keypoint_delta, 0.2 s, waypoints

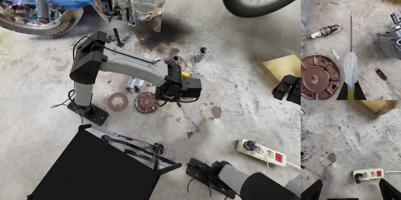R 422 402 196, 22 89 40, 88 -1 -47, 95. L 78 630 319, 3 94 34, 99 3 -15, 11. Camera 700, 1 91 42, 100 -1 0

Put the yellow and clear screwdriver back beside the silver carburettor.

R500500500496500502504500498 L512538505490498503513499501
